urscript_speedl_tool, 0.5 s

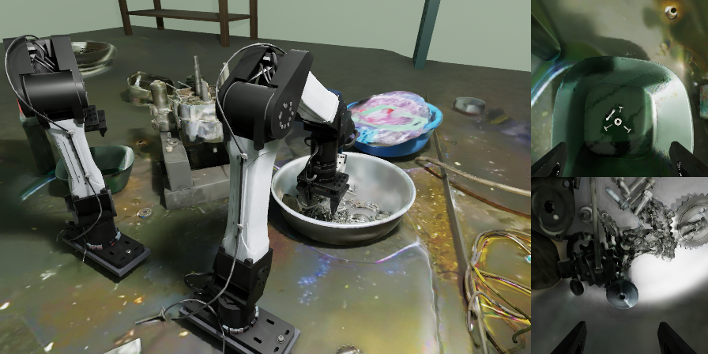R 137 475 654, 7 99 10, 84 0 -54, 61. L -512 390 873, -20 83 52, 93 -1 37, 88. Camera 565, 0 52 86, 100 0 0

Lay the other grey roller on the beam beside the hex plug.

speedl(in_tool([-0.017, -0.001, 0.038, -0.01, 0.01, 0.00]), a=5) # right
rq_move(91) # right
speedl(in_tool([0.000, 0.000, 0.000, 0.00, 0.00, 0.00]), a=5) # left
rq_move(20) # left
